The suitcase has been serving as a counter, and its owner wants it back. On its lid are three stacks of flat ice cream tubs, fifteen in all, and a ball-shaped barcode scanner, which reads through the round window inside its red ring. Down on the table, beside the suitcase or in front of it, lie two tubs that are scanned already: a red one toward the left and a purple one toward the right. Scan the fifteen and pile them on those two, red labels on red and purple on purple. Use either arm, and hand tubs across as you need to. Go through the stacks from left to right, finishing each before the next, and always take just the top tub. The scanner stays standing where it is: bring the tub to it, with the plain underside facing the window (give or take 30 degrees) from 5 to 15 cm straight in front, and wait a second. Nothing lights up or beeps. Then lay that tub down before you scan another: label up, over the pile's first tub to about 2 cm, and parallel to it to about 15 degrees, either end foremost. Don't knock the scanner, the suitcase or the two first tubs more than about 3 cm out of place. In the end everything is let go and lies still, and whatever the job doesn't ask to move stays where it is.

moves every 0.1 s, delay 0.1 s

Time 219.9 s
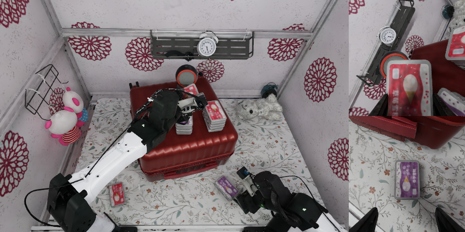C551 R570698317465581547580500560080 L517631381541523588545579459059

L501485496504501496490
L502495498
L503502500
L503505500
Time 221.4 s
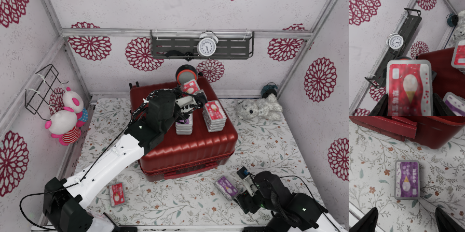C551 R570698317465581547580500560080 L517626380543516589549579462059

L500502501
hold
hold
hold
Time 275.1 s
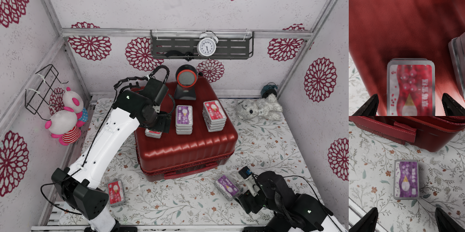C551 R571695317463579548579500561080 L489654364509589545598500481087

hold
L500499499501500500463
L500499499501500500463
L500499500501500500480
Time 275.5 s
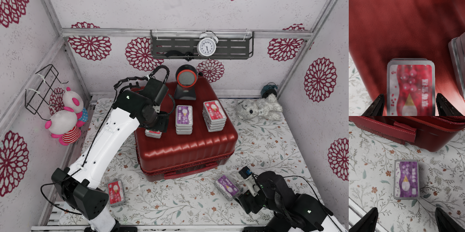C551 R571695317463580548579500561080 L489654364509589545598500481065

L499499500500500501491
L499499499500500501491
L499499499500500501491
L497496496498500502490
L495494493496500503490
L498474500504498502490
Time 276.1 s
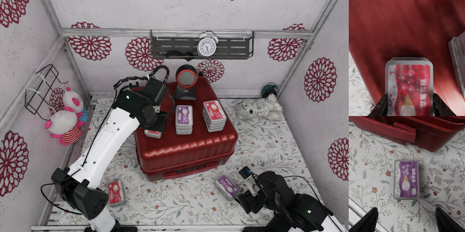C551 R571695317463579548579500561080 L489653364508589544598501481060

L502459508513497501490
L514435526533493496490
L525420540549490490490
L532422539554489488490
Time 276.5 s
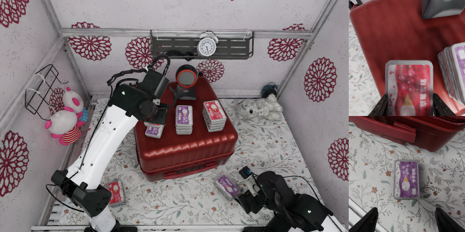C551 R571695317463579548579500561080 L491641368508581559598503482060

L531423534555488485490
L528432526551488485490
L526441521547488485490
L524451516542489487490
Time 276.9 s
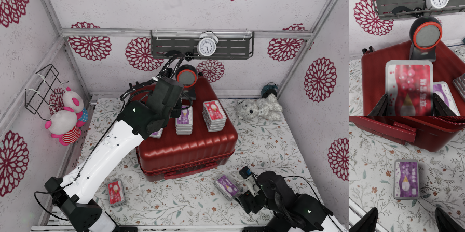C551 R571695317463579548579500561080 L502628375509547588599502488060

L522456512539490487490
L518462507536491488490
L516465504533491488490
L513475501526493491490
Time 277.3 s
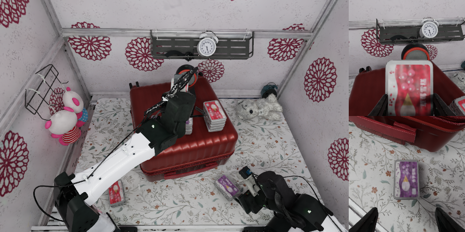C551 R571695317463579548579500561080 L512625379506517598600501494060

L513485501520495493490
L512502501510498498490
L511515501503500502490
L508511500
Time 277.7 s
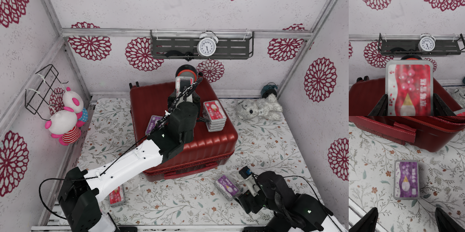C551 R570695317463579548579500561080 L515624380503502600600499497059

L505505499
L505500499
L504500499
L504500499
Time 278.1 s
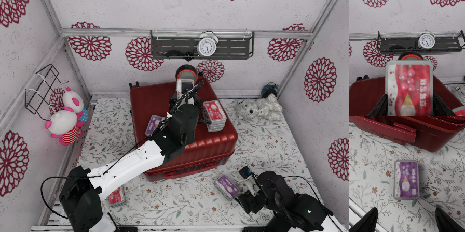C551 R570695317463579548579500561080 L516626380503502600600500497059

L504500499
L504501499
L503501499
hold
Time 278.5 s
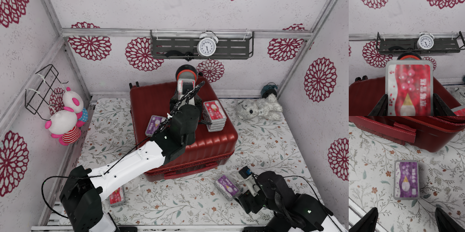C551 R570695317463579548579500561080 L517626380503501600600500497059

hold
hold
hold
hold
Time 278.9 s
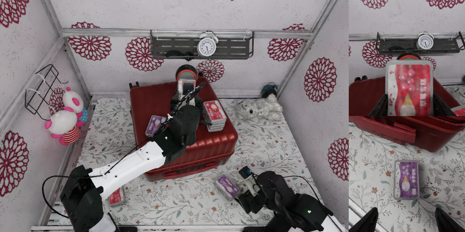C551 R570695317463579548579500561080 L517626380503501600600500497059

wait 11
L493504498496499502490
L486508496493499503490
L468514485486498504490
L451514474481498502490
L433515461477497499490
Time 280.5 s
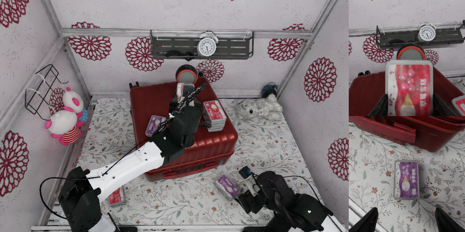C551 R570695317463579548579500561080 L514631377503510599600505497059

L422520455474496497490
L421533451472495497490
L425544449471496497490
L431552448470496497490
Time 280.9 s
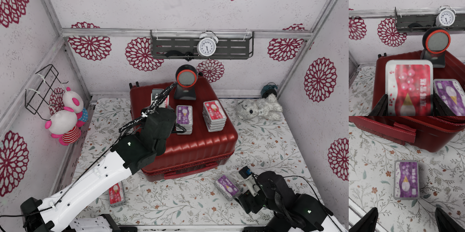C551 R570695317463579548579500561080 L491632364499529596600501500059

L434554446470495497490
L440555445471494495490
L444557445472494495490
L453563448473492494490
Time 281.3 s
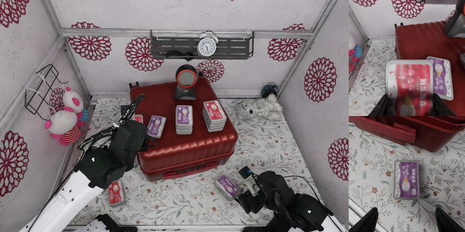C551 R570695317463579548579500561080 L470645349495552585600499507059

L461566452474491493490
L471571456475491493490
L474573458477490493490
L480575462478490494490
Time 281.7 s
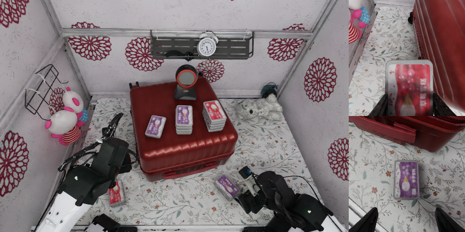C551 R570695317463579548579500561080 L456665335490571570599498517059

L482574464480490494490
L486566473485491494490
L488560479489492495490
L493546489495494496490
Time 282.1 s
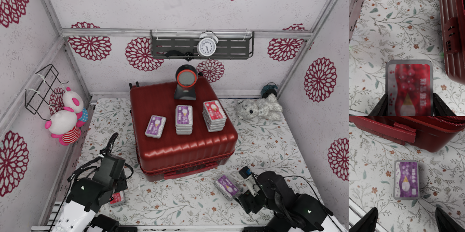C551 R570695317463579548579500561080 L449690324486585551596501526059

L496536496499495497490
L499525501501496497490
L499519502502497498490
L499514502502497498490
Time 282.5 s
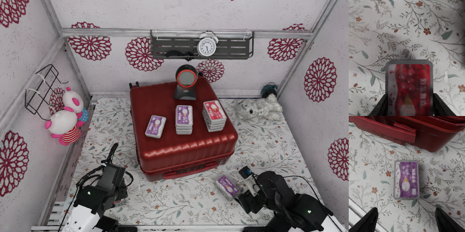C551 R570695317463579548579500561080 L448703321485588545596502529059

L499511501502497498490
L498508499501497498490
L498506497500497499490
L498504497499497499490
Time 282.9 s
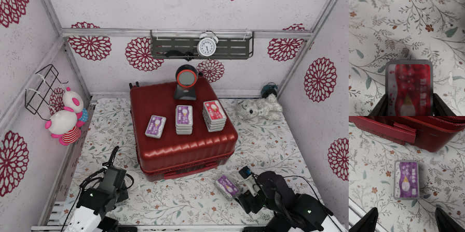C551 R570695317463579548579500561080 L447707321485588545596502529059

L498502498
L498501499
L499501498
L499501498
L498501498
L498501498
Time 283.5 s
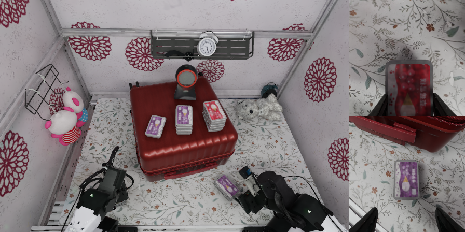C551 R570695317463579548579500561080 L447708321484588545595501530059

L499501498
L500501498
L500501498
L500501498
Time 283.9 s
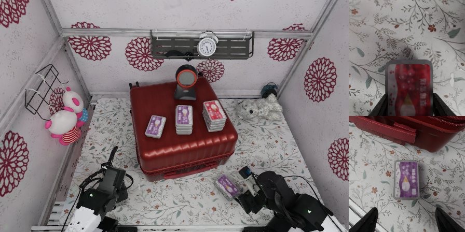C551 R570695317463579548579500561080 L447708321484588545595501532059

hold
hold
hold
hold
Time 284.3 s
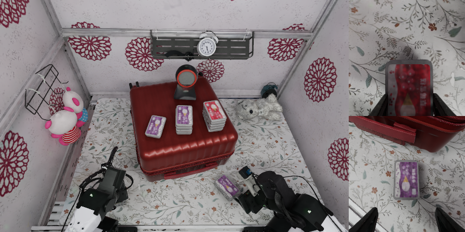C551 R570695317463579548579500561080 L447708320484588544595501532059

hold
L500500500501500500522
L500500500501500500522
L500500500501500500516
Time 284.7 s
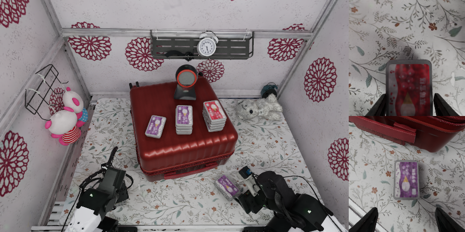C551 R570695317463579548579500561080 L447708320484588544595501532071

hold
hold
hold
L499495499498501501509
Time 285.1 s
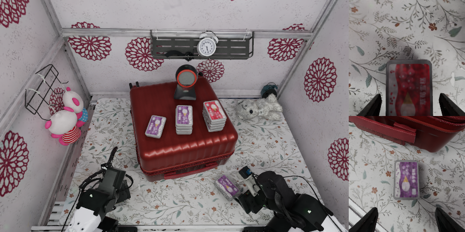C551 R570695317463579548579500561080 L447708320484588545595501532079

L498490498497501501509
L498472501498503501505
L499455505499505501500
L505434515507509501500
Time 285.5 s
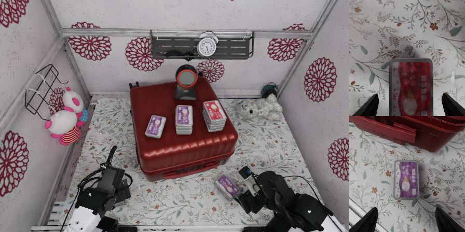C551 R570695317463579548579500561080 L446704320484589544595501532086

L510425520512513501500
L516420524518515501500
L520417528521516501500
L526417531524517502500
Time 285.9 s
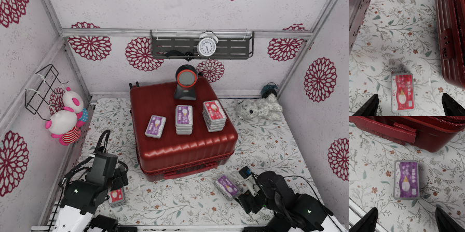C551 R570695317463579548579500561080 L449680327489580559597495524086

L529416535526516502500
L538421541529515502500
L546425547531514501500
L557440548530513501500
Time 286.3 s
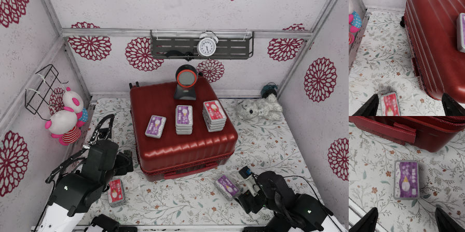C551 R570695317463579548579500561080 L460657337502563577600492504086

L563449549529512501500
L558464540524511501500
L549476533519509502500
L532491520510506503500
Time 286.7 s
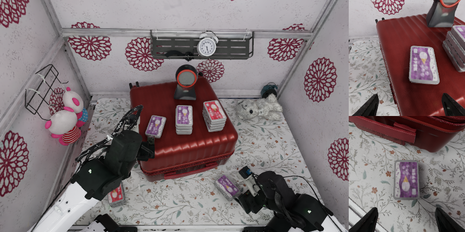C551 R570695317463579548579500561080 L480649349514548587599496486086

L520501510504504504500
L510499505503502503500
L505497504503501502500
L503495504503501501500
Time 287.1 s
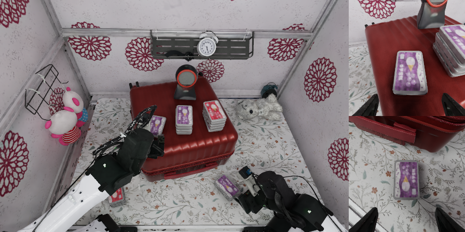C551 R570695317463579548579500561080 L486650352517547587598499482086

L503495504503501501500
L503495504503501501500
L503495504503501501500
L502495503
L502496502
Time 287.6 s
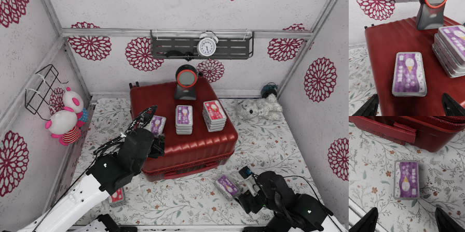C551 R570695317463579548579500561080 L486650352517546587598500481086

L501497501
hold
hold
hold
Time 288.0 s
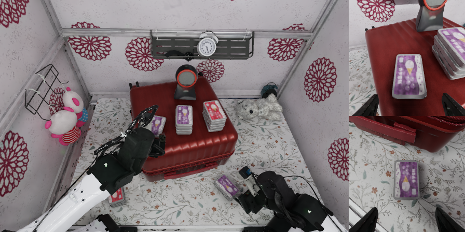C551 R570695317463579548579500561080 L487649353517545588598501481086

L503500506502501498500
L506500513503503497500
L506506518503503497500
L505512520502502497500
L503515516500501498500
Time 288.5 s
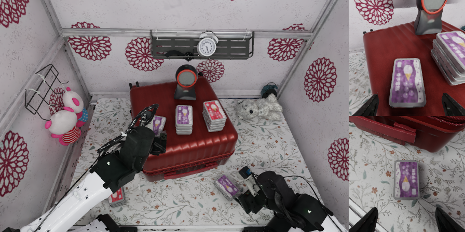C551 R570695317463579548579500561080 L488650356518542589598501480086

L502515512499501499500
L501513508498501500500
L499513505497500500500
L499510503
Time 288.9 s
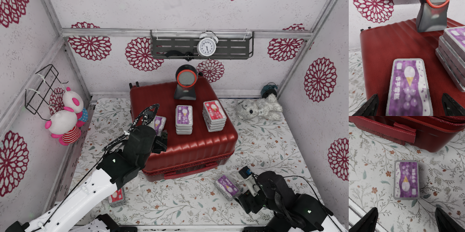C551 R570695317463579548579500561080 L488654359517543589598501480086

L499507502
L499505501
L499505501
L499505501
L499505501
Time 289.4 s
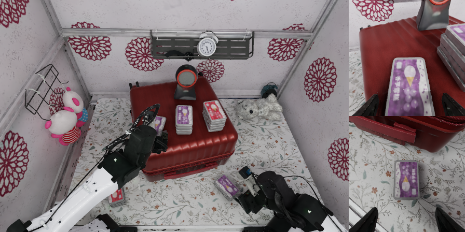C551 R570695317463579548579500561080 L488655360517544588598501480086

L499504500
L500503500
hold
hold
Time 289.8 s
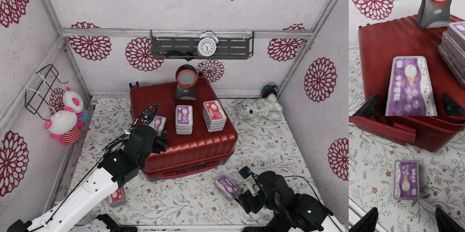C551 R570695317463579548579500561080 L488657360518545588598501480086

hold
hold
R498493504503496499506 L500499500501500500464
R495486508506493498506 L500500500500500500464
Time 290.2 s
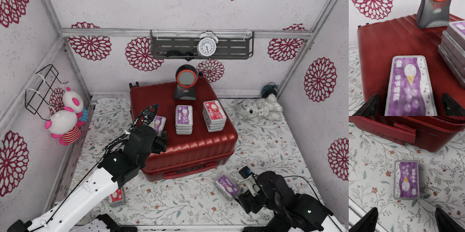C551 R570695317463579548579500561081 L488657360518545588598501480078

R487467516513485495500 L499499500500500500479
R479453524518478493500 L499499500500500500491
R472438531523472491500 L500499500500500500491
R469431534526469490500 L500499500500500500491
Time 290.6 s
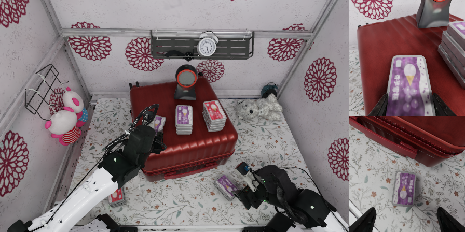C551 R568687320461576552572491568085 L488657360518545588598500479060

R467428534527467490500 L499496498499500502490
R466429533526467490500 L498492496497500503490
R465431532526467490500 L502471499503509508490
R464433531526467490500 L507451504510517513490
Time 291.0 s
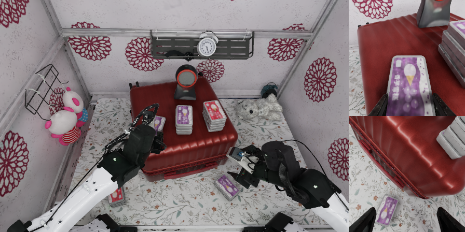C551 R558661333450565558546463581085 L488656360518546587598502479060

R464435532527467491500 L516431511524528517490
R464436533527467491500 L524422514535536521490
R462440536528467491500 L531433514538538523490
R461441538529467492500 L536440512540539523490
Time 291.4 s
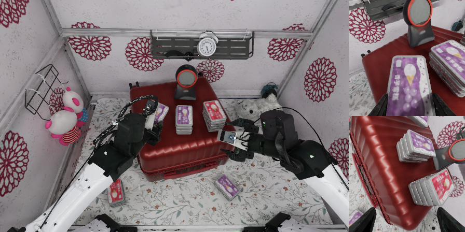C551 R547640346439555557518440578085 L489641364531535589589521460060

R463450542530467492500 L540449510539539522490
R464459547530467491500 L540454508539538522490
R471475546526472492500 L540458505539538521490
R476486543522477493500 L540461503539538520490
